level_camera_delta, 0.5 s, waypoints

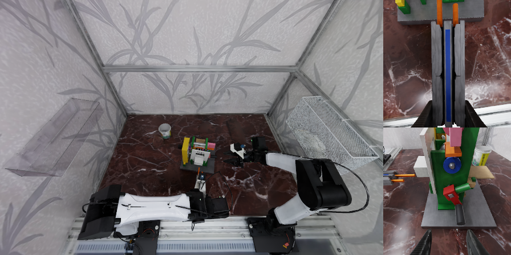R 191 690 359, -93 34 15, 16 0 99, 44. L 29 691 156, 3 89 45, 98 5 -17, 36. Camera 800, 0 77 64, 100 0 0

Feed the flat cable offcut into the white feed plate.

R500500500500500500501 L488498490496500504489
